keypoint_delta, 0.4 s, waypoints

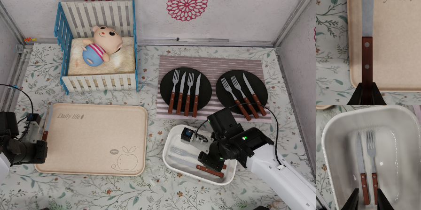R 164 760 207, -28 95 12, 44 1 90, 29. L -362 782 221, 1 96 28, 100 0 -3, 14. Camera 858, 2 89 45, 100 -3 0

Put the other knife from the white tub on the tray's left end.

R504503488526507488515507483 L498499499485502493514502492
